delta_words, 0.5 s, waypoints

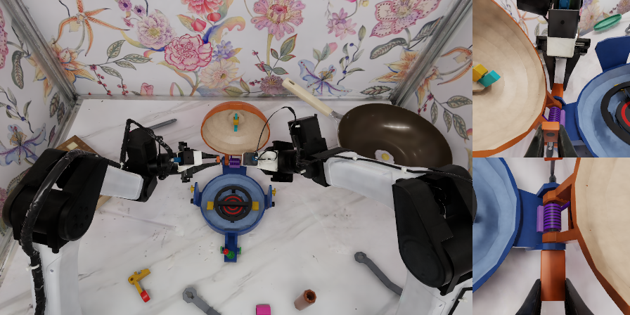R 80 637 437, -56 70 45, 4 -52 85, 24. L -49 604 421, 98 9 18, 11 49 -86, 15. Camera 696, 1 81 58, 100 -1 0

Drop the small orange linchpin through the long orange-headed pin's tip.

R right 0 close 24 L left 3 down 1 away 4 cw 1 tipright 1 close 15
